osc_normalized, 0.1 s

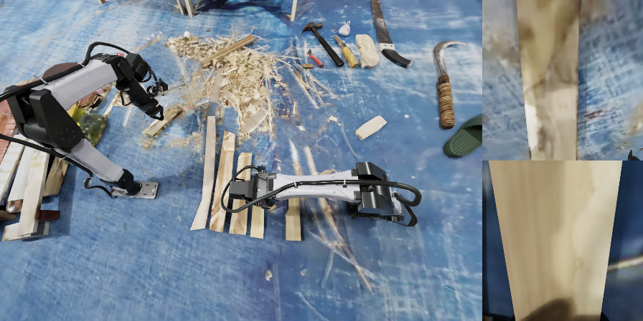R 1 -41 13, -1 -1 -100, 1 -100 1, 45. L 321 435 101, -1 -1 -100, -53 -85 2, 74. Camera -80 -6 716, 32 7 -94, 9 -100 -4

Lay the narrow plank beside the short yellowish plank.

[0.000, 0.000, 0.000, 0.000, 0.000, 0.000, 1.00, 0.001, -0.002, -0.020, 0.000, 0.000, 0.000, -0.64]
